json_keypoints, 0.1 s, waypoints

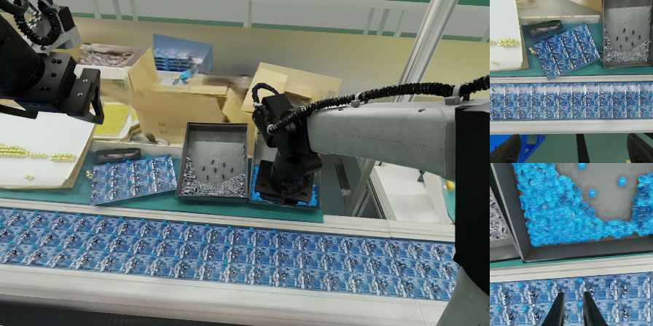R 343 -54 79, 31 5 -95, -11 -99 -9, 17. L 271 273 301, 46 0 -89, -1 -100 0, 94. Camera -65 0 527, 75 3 -66, 7 -100 4
{"right": {"points": [305.3, -59.6, 193.0, 344.7, -35.5, 80.7, 340.6, -72.4, 77.6]}, "left": {"points": [215.9, 273.2, 407.2, 270.4, 215.9, 300.4, 271.4, 329.9, 300.6]}}

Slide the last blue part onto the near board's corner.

{"right": {"points": [358.1, -64.6, 195.4, 394.4, -40.2, 82.1, 387.1, -76.6, 78.1]}, "left": {"points": [215.8, 273.2, 407.2, 270.3, 215.8, 300.5, 271.4, 329.8, 300.6]}}
